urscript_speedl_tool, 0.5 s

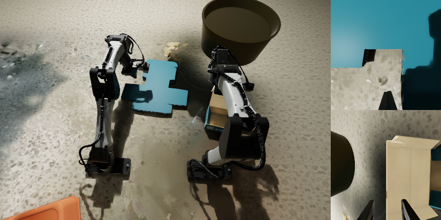R 285 647 494, 49 79 38, -20 53 -83, 35. L -177 781 668, 24 97 -2, -15 1 -99, 0. Camera 842, 0 87 50, 100 0 0

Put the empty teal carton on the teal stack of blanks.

speedl(in_tool([-0.002, 0.000, 0.054, -0.02, 0.00, -0.01]), a=5) # right
rq_move(201) # right
speedl(in_tool([0.000, 0.000, 0.000, 0.00, 0.00, 0.00]), a=5) # left
rq_move(255) # left
